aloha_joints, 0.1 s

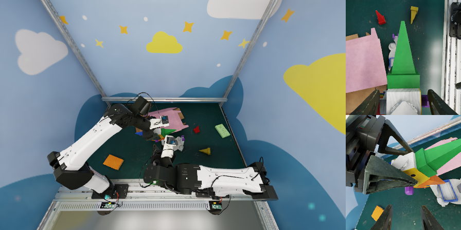R joints 87 74 67 -35 57 69, 161 5 285, 86 34 -37, 14 -87 -48, 36. L joints -42 95 109 -75 19 38, 245 13 286, 11 -54 -84, -99 -12 -6, 66. Camera -52 -56 800, 63 -2 -78, -1 -100 2
[-0.741, 1.663, 1.894, -1.316, 0.333, 0.655, 0.72, 1.522, 1.293, 1.166, -0.617, 0.995, 1.204, 0.39]

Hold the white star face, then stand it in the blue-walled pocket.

[-0.741, 1.663, 1.894, -1.316, 0.333, 0.655, 0.71, 1.524, 1.293, 1.164, -0.638, 1.023, 1.200, 0.39]
